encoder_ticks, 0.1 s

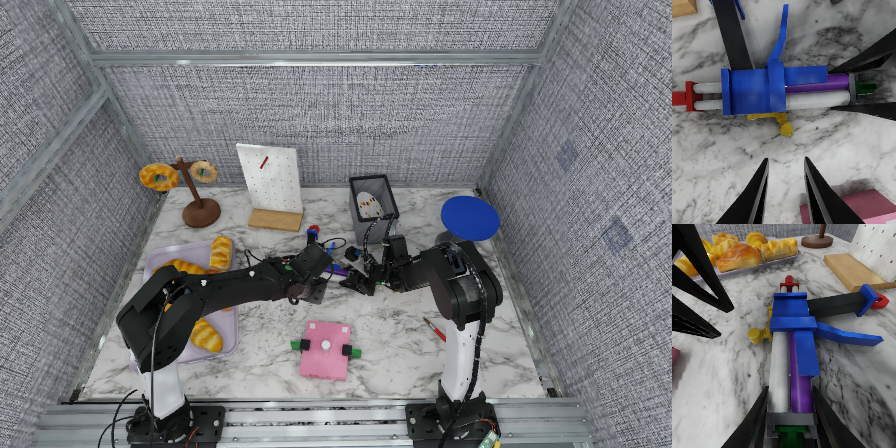R joints 15 116 49 19 -48 -39, 367 -77 21, 24 83 -50, 96 -28 -1, 41. L joints -47 107 69 -27 -12 -25, 312 15 56, 42 -15 -89, -34 -94 0, 34. Camera -128 -44 878, 63 -1 -78, -1 -100 0
2217,3364,2610,2262,1498,1600,41,1512,3266,2828,1736,1910,1762,34

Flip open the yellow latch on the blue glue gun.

2217,3364,2610,2262,1498,1600,0,1498,3280,2842,1753,1870,1700,34
